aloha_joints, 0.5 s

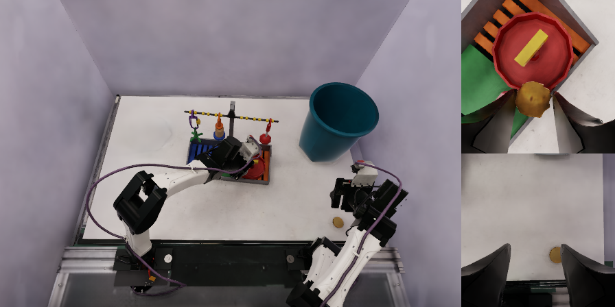R joints -41 40 52 -60 -30 -29, 179 -368 203, 76 -1 -65, -1 -100 0, 57. L joints -46 106 71 -7 9 7, 330 -49 90, 41 -62 -67, -83 -56 1, 40. Camera -116 20 987, 49 -2 -87, 0 -100 2
[-0.796, 1.851, 1.237, -0.125, 0.155, 0.119, 0.48, -0.714, 0.699, 0.906, -1.054, -0.515, -0.501, 0.68]

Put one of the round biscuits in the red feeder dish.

[-0.797, 1.879, 1.262, -0.109, 0.141, 0.117, 0.00, -0.714, 0.699, 0.906, -1.054, -0.515, -0.501, 0.68]
